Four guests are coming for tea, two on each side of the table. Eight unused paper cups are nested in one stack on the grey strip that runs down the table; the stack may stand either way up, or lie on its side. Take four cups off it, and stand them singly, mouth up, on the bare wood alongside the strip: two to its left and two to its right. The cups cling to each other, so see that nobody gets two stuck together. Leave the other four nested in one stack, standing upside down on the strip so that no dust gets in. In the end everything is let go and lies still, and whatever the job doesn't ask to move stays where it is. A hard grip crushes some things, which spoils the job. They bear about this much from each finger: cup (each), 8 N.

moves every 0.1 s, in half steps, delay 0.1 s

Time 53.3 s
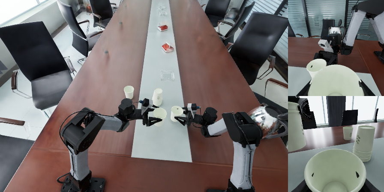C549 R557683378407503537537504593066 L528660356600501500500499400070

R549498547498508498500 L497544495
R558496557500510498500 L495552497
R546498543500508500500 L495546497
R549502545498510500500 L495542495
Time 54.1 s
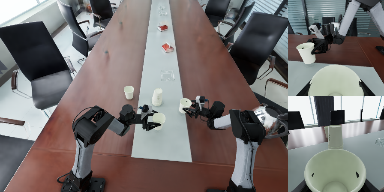C549 R574683394413503549549504587066 L528672356600501500500499400070

R554500552498514498500 L500528500
R561500562498516498500 L500530502
R552500552498514498500 L500526502
R557502553498514498500 L500514502
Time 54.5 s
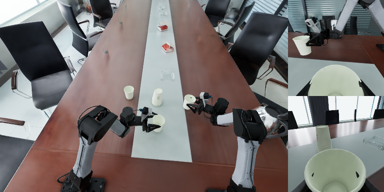C549 R582683402416504554554504584066 L528677356600501500500499400070

R559502557498516498500
R566500566498518500500
R554500550498514500500
R548510543498514500500 L500504502
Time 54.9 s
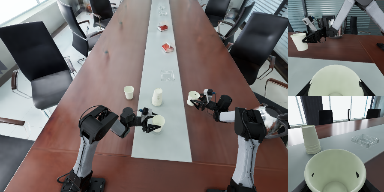C549 R591683410420504560560503580066 L529676356600500500500500400070

R539518539496512501500 L500504502
R537522539498512500500
R532518536498510500500
R533512530498510500500
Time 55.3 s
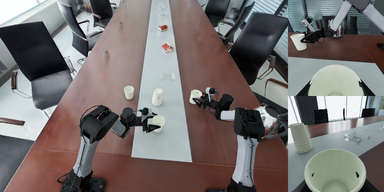C549 R596686415423505563563504577066 L529677356600500500500500400070

R523504522500508500500
R512504516
R500506510504502499500
R496510509
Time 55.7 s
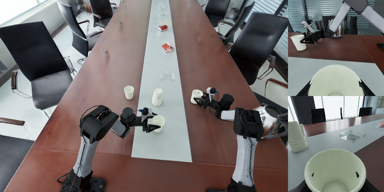C549 R598688417424506565565505576066 L529677356600500500500500400070

R496510509
R494506510508500498500
R492500510510500498500
R492496510510500498500
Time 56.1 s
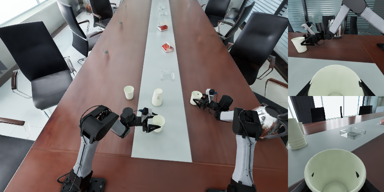C549 R599691417424506565565505576066 L529677356600500500500500400070

R491494506508500498500
R491494506506500499500
R491494506506500499500
R491496506
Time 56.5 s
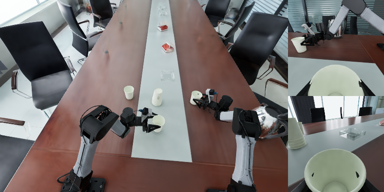C549 R599691417424506565565505576066 L529677356600500500500500400070

R491494506506500499500
R493494506
R495494505
R498494502
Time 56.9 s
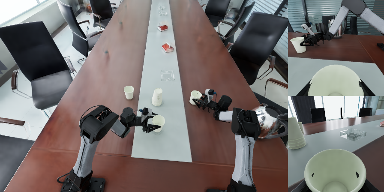C549 R597691418424505564565503576066 L529677356600500500500500400070

R500496502
R502496502
hold
hold
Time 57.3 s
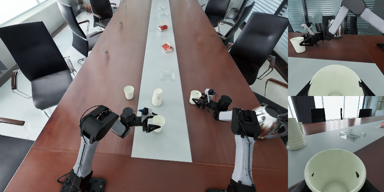C549 R597691418424504565565502576066 L529677356600500500500500400070

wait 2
R502500500500500500528
R502500500500500500528
R502500500500500500517
hold
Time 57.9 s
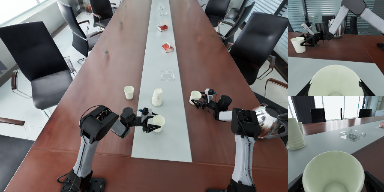C549 R597691418424504565565502576093 L529677356600500500500499400070

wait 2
R509476486498498500500 L500508500
R518450469496496501500 L500516500
R517444468 L500516500
R526418460 L500512500
R534400460 L500504500
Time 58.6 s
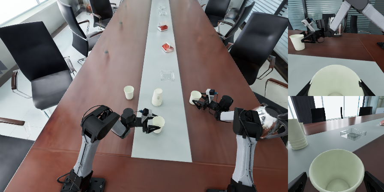C549 R600686415424505565565505576093 L529680356600502500500497400070

R537400453 L500500502505500497500
R526424461 L500498502505500497500
R500444445500488500500 L500498500505500497500
R476458426500482500500 L500496500505500497500
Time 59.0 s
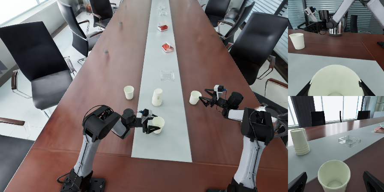C549 R606675411425504566566502575093 L529681357600502500500498400070

R462462412500480500500 L500498500
R450460413504478501500
R441460417508476500500 L500496500
R430470415508474500500 L500494500
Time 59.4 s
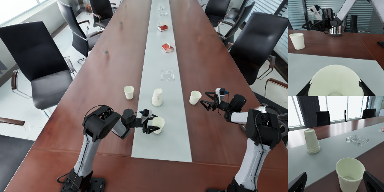C549 R601674400420504560560505580093 L529681357600501500500498400070

R438474432508476498500 L500494500
R438474430508476498500 L500496500503500497525
R439472427508476500500 L500498500503500497525
R432476415508476500500 L500500500502500500515
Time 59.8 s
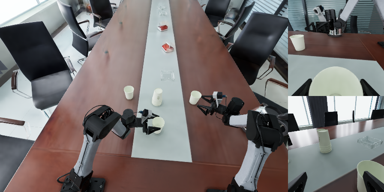C549 R592674391415504552552505585093 L529681357600500500500500400093

R441476429508478500500
R441474429508478500500
R443474425508478500500
R434478414504476501500
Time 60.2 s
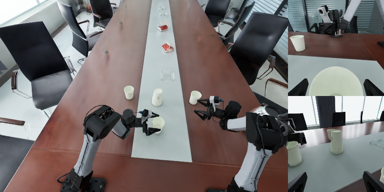C549 R584674381410503544544503590093 L529681357600500500500500400094

R445478428504478501500
R447478428504478501500 L500492500
R448480423504478501500 L498484500
R440484411502476502500 L497476503
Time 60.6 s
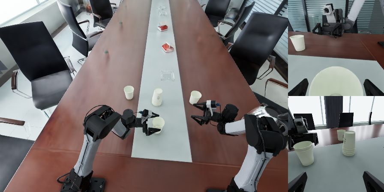C549 R576674371407502536536503593093 L529681357600501500500499400094

R450482429504480501500 L496474501
R450484431504480501500 L498472500
R449486427504482501500 L498476500
R440490415502478502500 L498480500
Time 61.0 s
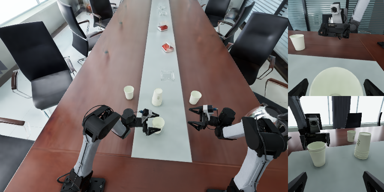C549 R568674362404501528528502596093 L529680357600501500500498400094

R454488430502482502500 L498480498
R452502449500486502500 L498480500
R448520460498490502500 L498482500
R436540459494492501500 L498490498
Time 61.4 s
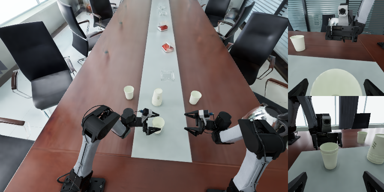C549 R559674354402500519519500598093 L529678357600500500500500400094

R448544466492494500500
R448544487494500501500
R444540506
R434548515502504502500
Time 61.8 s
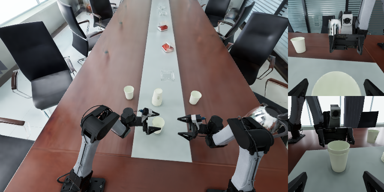C549 R550682350401501515515503599093 L529678357600500500500500400094

R424538519
R423526521504506501500
R428518518502506502500
R436514516498506500500
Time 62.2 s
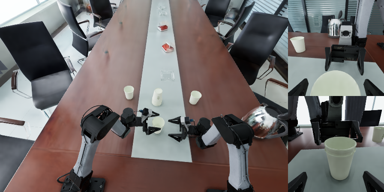C549 R537688353401500513513501599093 L529678356600500500500500400094

R448512513494506499500
R456508514491506498500
R463510510489506496500
R469516507487506497500
